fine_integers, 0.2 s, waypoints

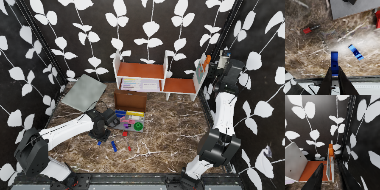R 492 -457 410, 98 -7 -16, -7 -100 -1, 39. L 207 168 84, 7 14 -99, -32 -94 -15, 16. Camera -131 -64 882, 65 -1 -76, 0 -100 2
49206,-45685,40999,23603,-925,20069,3928,20742,16778,8380,-29531,4901,-712,1584

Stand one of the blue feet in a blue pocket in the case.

49206,-45685,40999,23607,-928,20056,3996,24646,15877,10464,-28001,8430,-1310,0
